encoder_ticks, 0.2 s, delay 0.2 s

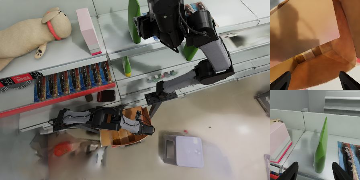R joints 69 54 100 -72 52 21, 179 -198 483, 93 24 -28, 25 -97 0, 61. L joints -112 151 90 -33 -11 -86, -122 -85 -169, 21 0 -98, -45 -89 -9, 86. Camera -233 -52 816, 37 -10 -92, -27 -96 0
2834,2665,3190,1234,2639,2286,61,768,3765,3076,1668,1928,1069,86

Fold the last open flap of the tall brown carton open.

2841,2673,3195,1226,2646,2291,60,754,3780,3056,1687,1908,1131,92
